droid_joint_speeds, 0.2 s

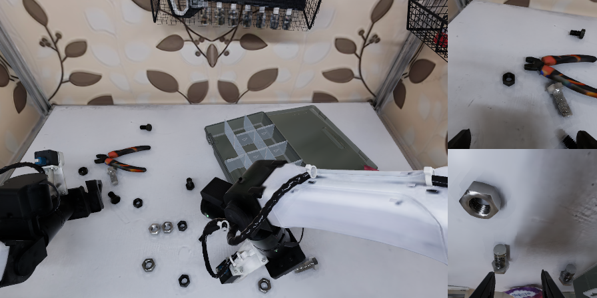R joints 50 104 68 -68 19 -58, 206 -139 53, 10 -38 -92, 94 35 -4, 42. L joints -3 86 20 34 -9 -7, 363 313 62, 85 11 -52, 15 -99 5, 94. Camera 10 -13 571, 68 -2 -74, -3 -100 0

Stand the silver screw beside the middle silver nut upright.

[-0.03, -0.21, -0.21, 0.00, 0.00, 0.02, 0.57, 0.00, 0.00, 0.00, 0.00, 0.00, 0.00, 0.00]
